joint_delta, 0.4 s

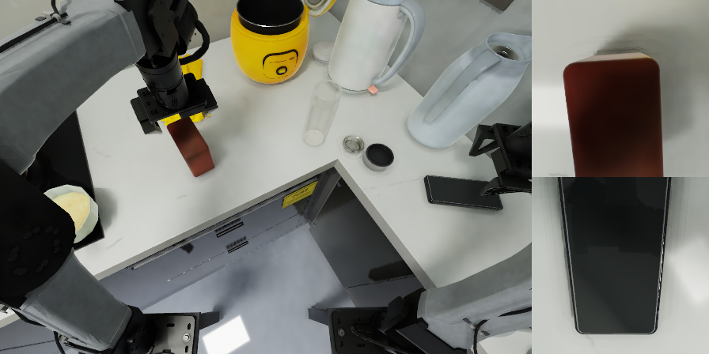R joints -38 110 93 -74 0 61, 282 -453 110, -1 2 -100, -99 17 1, 92. L joints -13 109 99 -70 -9 -39, 395 163 151, 21 12 -97, 45 -89 -1, 92. Camera 53 0 549, 46 -2 -89, -2 -100 1

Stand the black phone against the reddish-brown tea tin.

R469537484552502469500 L501506408594491469500
